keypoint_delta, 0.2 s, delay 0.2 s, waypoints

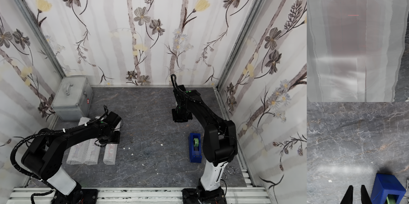R 155 760 484, -1 99 12, 100 0 6, 14. L -229 856 411, 0 98 22, 100 0 1, 57. Camera 883, 1 77 63, 100 -1 0

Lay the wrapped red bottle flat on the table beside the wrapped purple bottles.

R500501500503499500494499500 L502460492508500499489500498
